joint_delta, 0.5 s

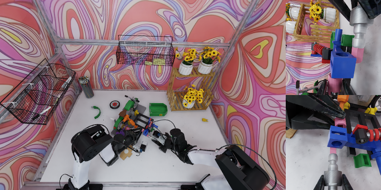R joints 32 83 20 29 -19 -27, 264 -77 54, 49 70 -52, 87 -46 20, 24. L joints -42 115 23 86 3 83, 310 15 74, 70 -71 -12, -17 -1 -98, 21. Camera -90 15 818, 70 -1 -72, 0 -100 2

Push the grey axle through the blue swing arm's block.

R512512520521508510476 L500502490500511497496
